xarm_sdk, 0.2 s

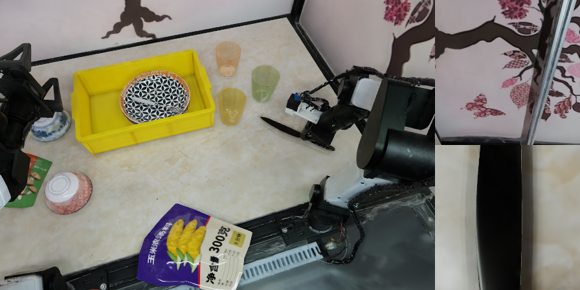R 224 -376 25, 27 27 -92, 67 -74 -2, 14. L 405 214 280, 94 -34 3, -1 4 100, 91. Camera -112 -12 711, 48 -15 -87, -29 -96 0
right.set_servo_cartesian([223.9, -375.7, 24.8, -179.1, -22.6, 42.1])
right.set_gripper_position(128)
left.set_servo_cartesian([405.0, 214.1, 280.0, 88.5, 1.6, 69.8])
left.set_gripper_position(837)

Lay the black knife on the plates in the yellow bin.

right.set_servo_cartesian([226.1, -378.2, 95.1, -180.4, -22.3, 42.7])
right.set_gripper_position(0)
left.set_servo_cartesian([404.9, 214.1, 280.0, 88.5, 1.6, 69.8])
left.set_gripper_position(847)
